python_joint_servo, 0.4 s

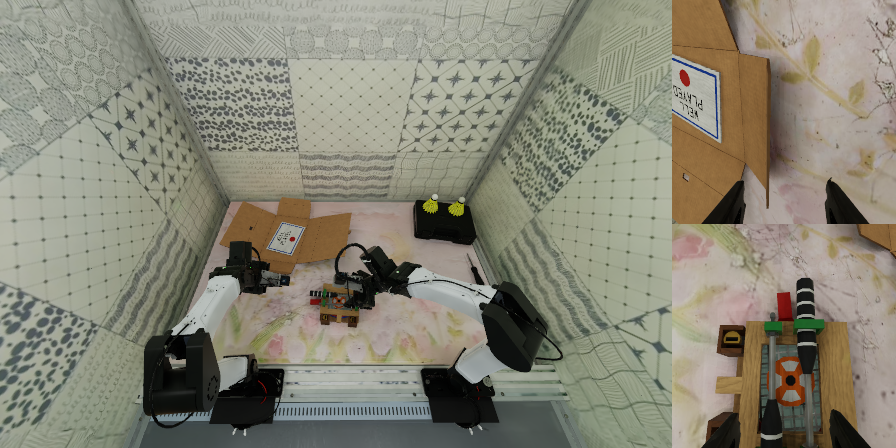R joints 44 91 57 -23 -25 -36, 229 11 96, 4 64 -77, 100 -6 0, 56. L joints 3 73 44 -33 9 99, 302 297 86, 46 -14 -88, -87 10 -48, 49. Camera -94 53 859, 63 0 -77, 0 -100 0
right.servo_j([0.762, 1.591, 0.996, -0.406, -0.443, -0.626])
right.gripper.move(0.056)
left.servo_j([0.057, 1.270, 0.771, -0.572, 0.161, 1.728])
left.gripper.move(0.049)

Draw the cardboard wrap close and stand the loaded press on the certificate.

right.servo_j([0.786, 1.633, 1.061, -0.451, -0.394, -0.592])
left.servo_j([0.061, 1.275, 0.770, -0.521, 0.110, 1.750])
left.gripper.move(0.050)
